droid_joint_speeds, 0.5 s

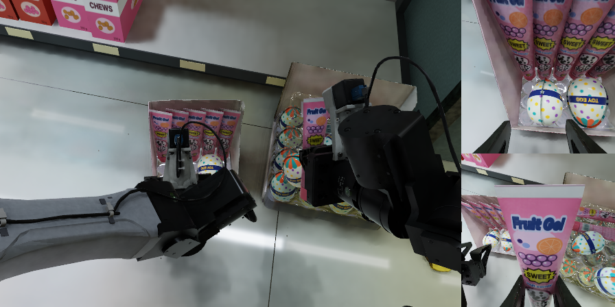R joints 43 55 56 -46 20 25, 244 -163 235, 71 21 -67, 20 -98 -8, 28. L joints -62 103 62 -27 -45 -57, 279 32 81, 74 9 -66, 9 -100 -4, 58. Camera -29 11 700, 51 -10 -86, -4 -99 10

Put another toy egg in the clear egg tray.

[0.00, 0.00, 0.00, 0.00, 0.00, 0.00, 0.75, 0.00, -0.01, -0.01, 0.00, 0.01, 0.00, 0.37]
